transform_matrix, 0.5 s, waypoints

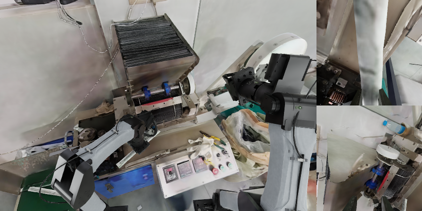R 315 -258 486, 88 20 -43, -32 -41 -85, 34. L 266 94 125, 11 8 -99, -75 -65 -14, 22. Camera -73 -6 832, 65 -2 -76, -6 -100 -3
right matrix: 0.349 -0.321 0.880 0.315 -0.890 -0.409 0.204 -0.258 0.294 -0.854 -0.428 0.486; gripper: 0.034
left matrix: 0.655 -0.747 0.114 0.266 -0.756 -0.649 0.085 0.094 0.011 -0.142 -0.990 0.125; gripper: 0.022

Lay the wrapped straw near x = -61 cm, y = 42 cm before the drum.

right matrix: 0.353 -0.323 0.878 0.314 -0.886 -0.416 0.203 -0.258 0.300 -0.850 -0.433 0.486
left matrix: 0.448 -0.866 0.225 0.310 -0.893 -0.447 0.056 0.030 0.052 -0.225 -0.973 0.102; gripper: 0.011
